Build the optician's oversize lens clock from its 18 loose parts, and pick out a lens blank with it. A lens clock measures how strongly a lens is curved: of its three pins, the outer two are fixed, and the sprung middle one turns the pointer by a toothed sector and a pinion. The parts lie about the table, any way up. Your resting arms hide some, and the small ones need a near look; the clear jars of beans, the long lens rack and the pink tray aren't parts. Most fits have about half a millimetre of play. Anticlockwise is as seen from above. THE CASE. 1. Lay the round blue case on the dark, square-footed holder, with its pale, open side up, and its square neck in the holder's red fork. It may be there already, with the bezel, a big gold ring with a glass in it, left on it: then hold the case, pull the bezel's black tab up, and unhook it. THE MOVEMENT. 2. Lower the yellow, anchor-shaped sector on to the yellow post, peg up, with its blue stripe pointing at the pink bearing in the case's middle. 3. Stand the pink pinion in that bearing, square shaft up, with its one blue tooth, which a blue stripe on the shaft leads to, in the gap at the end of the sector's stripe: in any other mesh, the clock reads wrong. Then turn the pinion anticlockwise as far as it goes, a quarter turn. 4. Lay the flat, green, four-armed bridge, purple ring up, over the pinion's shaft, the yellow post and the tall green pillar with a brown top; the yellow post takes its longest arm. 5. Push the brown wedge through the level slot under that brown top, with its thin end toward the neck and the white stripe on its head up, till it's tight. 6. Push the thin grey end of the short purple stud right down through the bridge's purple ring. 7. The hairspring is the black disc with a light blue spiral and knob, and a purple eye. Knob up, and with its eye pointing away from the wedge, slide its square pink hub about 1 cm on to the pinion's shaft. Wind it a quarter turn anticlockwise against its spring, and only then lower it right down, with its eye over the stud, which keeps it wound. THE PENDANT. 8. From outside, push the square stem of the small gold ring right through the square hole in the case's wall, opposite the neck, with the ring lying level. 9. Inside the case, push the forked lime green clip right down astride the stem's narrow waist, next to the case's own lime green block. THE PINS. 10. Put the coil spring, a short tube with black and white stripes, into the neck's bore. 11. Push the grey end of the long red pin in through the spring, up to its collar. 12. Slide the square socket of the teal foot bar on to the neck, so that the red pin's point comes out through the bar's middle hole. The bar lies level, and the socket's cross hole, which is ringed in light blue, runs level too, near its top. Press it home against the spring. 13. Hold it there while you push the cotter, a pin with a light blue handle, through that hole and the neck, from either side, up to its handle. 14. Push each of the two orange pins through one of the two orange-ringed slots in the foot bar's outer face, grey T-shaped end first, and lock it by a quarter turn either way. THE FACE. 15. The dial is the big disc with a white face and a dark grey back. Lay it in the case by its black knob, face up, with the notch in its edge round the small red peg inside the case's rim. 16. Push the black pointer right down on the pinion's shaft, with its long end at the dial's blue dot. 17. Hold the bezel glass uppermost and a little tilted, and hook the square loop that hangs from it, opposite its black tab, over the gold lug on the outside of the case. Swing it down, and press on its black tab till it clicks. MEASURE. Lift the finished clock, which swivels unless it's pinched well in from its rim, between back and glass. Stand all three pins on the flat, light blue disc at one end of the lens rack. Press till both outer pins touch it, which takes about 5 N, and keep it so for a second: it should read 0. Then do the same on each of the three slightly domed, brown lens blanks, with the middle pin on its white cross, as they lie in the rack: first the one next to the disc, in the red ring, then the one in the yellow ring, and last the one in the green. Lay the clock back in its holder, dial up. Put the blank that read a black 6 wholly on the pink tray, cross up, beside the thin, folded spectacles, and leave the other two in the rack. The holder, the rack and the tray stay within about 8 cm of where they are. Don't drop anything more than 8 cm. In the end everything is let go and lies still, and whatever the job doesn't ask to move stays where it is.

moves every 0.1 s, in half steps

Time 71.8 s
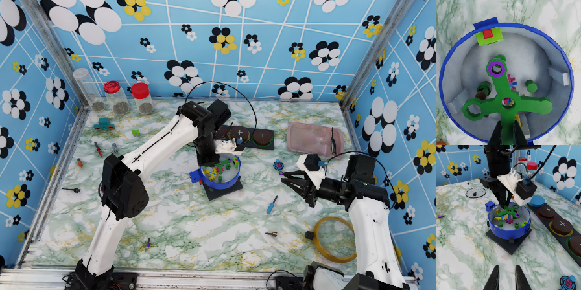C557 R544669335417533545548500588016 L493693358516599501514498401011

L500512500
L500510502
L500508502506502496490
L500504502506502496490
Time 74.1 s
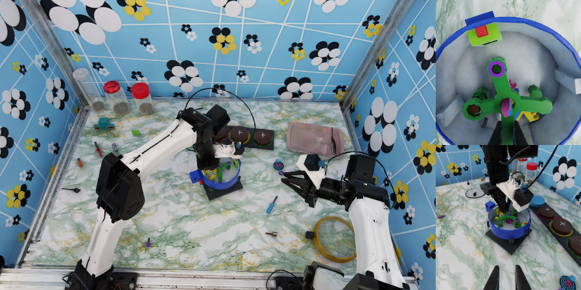C557 R544669335417533545548500588016 L493698358517598503513500401011

L500524502
L500524502
L500522502
L500522502
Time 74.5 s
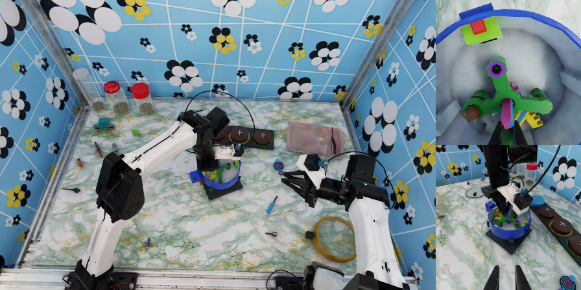C557 R544669335417533545548500588016 L493701358517599502513500401011

L500520502
L500512502
L500508502
L500508500
L498508502
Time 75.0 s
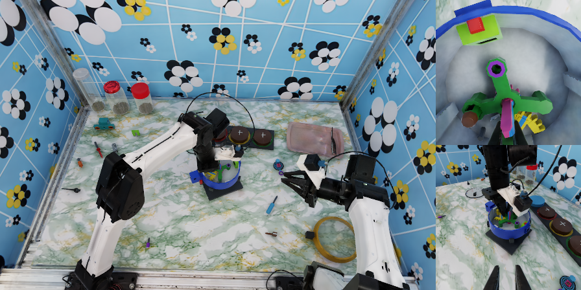C557 R544669335417533545548500588016 L493702358517598502513500401011

L498508502
L498508500
L500508500
L500506500
L498506500
L498506500
L500506500
L500506500
L498506500
L498506502500500502514
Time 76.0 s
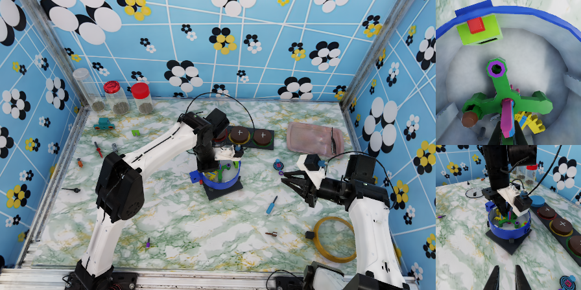C557 R544669335417533545548500588016 L493702358517598502513500401011

L498506502500500502506
L500506500
hold
L498504500
